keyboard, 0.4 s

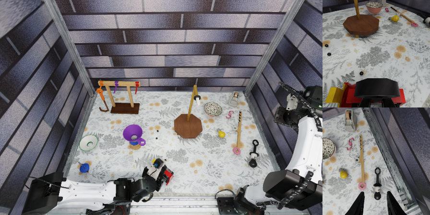R 525 593 411, 21 84 49, 92 0 -40, 35. L 7 790 260, 59 44 68, 76 -2 -65, 16. Camera 893, 0 78 63, 100 0 0

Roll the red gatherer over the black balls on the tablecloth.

L> r1 x16
